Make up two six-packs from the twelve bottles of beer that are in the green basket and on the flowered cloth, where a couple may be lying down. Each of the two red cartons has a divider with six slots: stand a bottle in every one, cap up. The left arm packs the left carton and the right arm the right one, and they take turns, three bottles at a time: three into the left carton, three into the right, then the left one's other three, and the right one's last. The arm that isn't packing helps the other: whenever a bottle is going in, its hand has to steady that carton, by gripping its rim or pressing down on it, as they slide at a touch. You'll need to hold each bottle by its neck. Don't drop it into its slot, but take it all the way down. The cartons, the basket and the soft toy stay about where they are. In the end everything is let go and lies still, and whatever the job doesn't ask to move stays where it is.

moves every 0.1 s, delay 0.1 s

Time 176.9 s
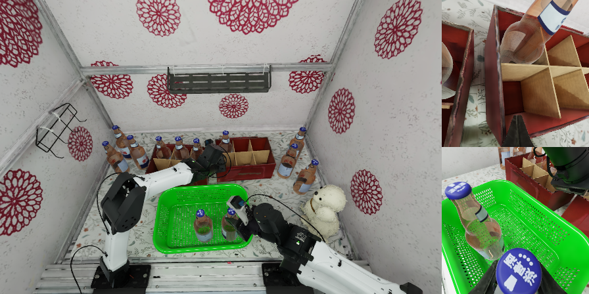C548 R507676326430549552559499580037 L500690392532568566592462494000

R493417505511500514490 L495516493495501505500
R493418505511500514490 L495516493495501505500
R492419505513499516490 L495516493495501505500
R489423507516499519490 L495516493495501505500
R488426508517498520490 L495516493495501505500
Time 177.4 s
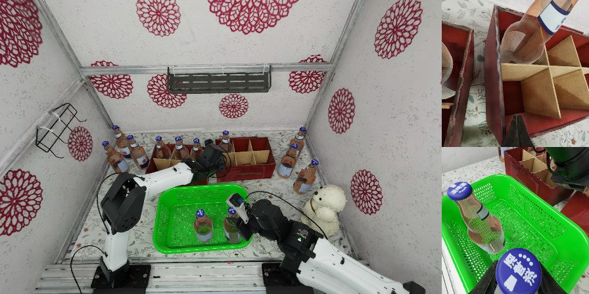C548 R508675325433556550560500580037 L500690392532568566592462494000

R487424508517498521490 L495516493495501505500
R485422508518498522490 L495516493495501505500
R485424508518498521490 L495515493495501505500
R489415505514498516490 L495516493495501505500
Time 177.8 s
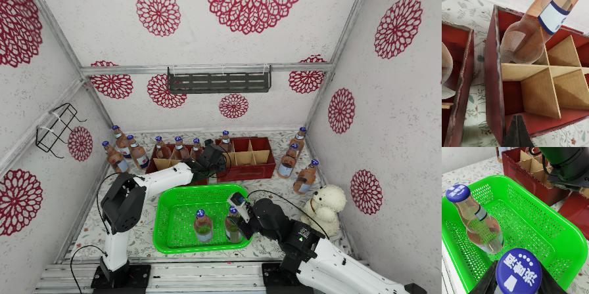C548 R509672325433554552561499579037 L500690392532568566592462494000

R490428505511498513490 L495516493495501505500
R493424508509500510490 L495515493495501505500
R496430511506502506490 L495516493495501505500
R500434516503505501490 L495516493495501505500
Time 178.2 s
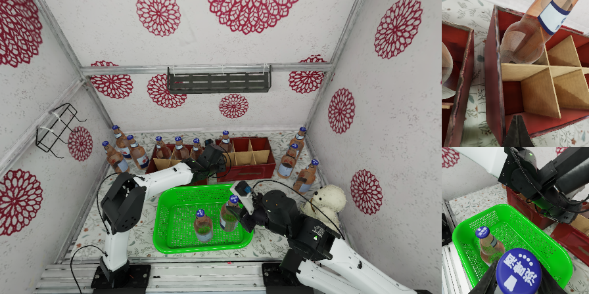C548 R507651326428543555560500580037 L500690392532568566592462494000

R502434518502506500490 L495516493495501505500
R504439522501507499490 L495516493495501505500
R506444525500508498490 L495516493495501505500
R503446531501509499490 L495516493495501505500
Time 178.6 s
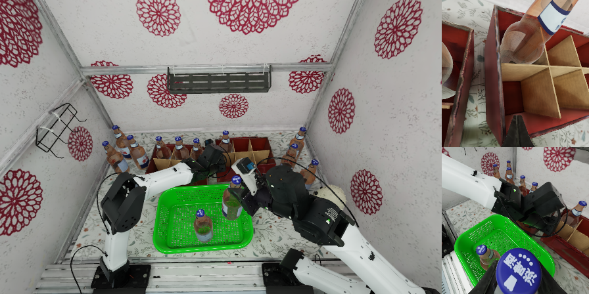C548 R509631331434546559566500575037 L500690392532568566592462494000

R500446534503509501490 L495515493495501505500
R497463525503506502490 L495516493495501505500
R496478516504503502490 L495516493495501505500
R497492507503501502490 L495516493495501505500
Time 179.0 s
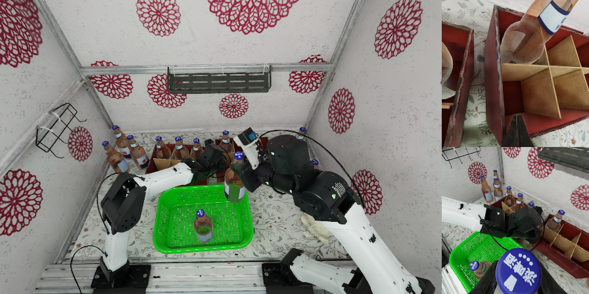C548 R510617339440547565573499568037 L500690392532568566592462494000

R497496506 L495516493495501505500
R496493507504500502490 L495516493495501505500
R494490509505500503490 L495516493495501505500
R494488509506500504490 L495516493495501505500
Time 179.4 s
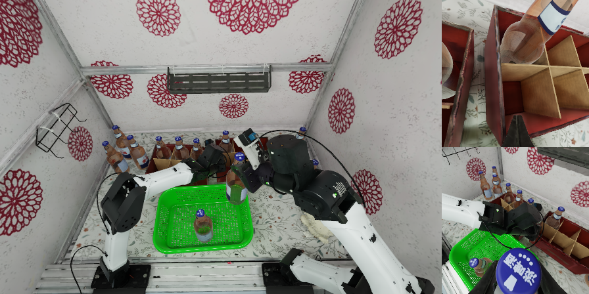C548 R511618339441550564573500568037 L500690392532568566592462494000

R494489508505500504490 L495516493495501505500
R494488508506500504490 L495516493495501505500
R495490506505500503490 L495516493495501505500
R496492505504500502490 L495515493495501505500
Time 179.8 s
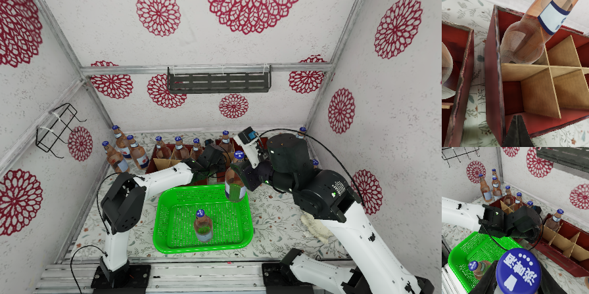C548 R511617340440548565573499568037 L500690392532568566592462494000

R497495503502500502490 L495516493495501505500
R497496502 L495516493495501505500
R497496502 L495516493495501505500
R498496502 L495516493495501505500
R503494515503503502490 L495516493495501505500
R508492529503506503490 L495516493495501505500
